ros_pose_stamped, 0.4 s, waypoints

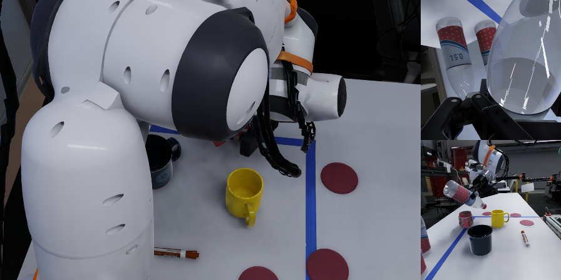R 528 -14 209, 31 84 -45, -84 46 28, 66. Camera -124 -132 938, 60 6 -80, 10 -99 0
pose: {position: {x: 0.5281, y: -0.0140, z: 0.2093}, orientation: {x: -0.369, y: 0.767, z: 0.363, w: 0.379}}
gripper: {position: 0.0665}

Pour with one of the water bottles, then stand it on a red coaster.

pose: {position: {x: 0.5087, y: 0.0234, z: 0.1928}, orientation: {x: -0.620, y: 0.631, z: 0.345, w: 0.312}}
gripper: {position: 0.0269}
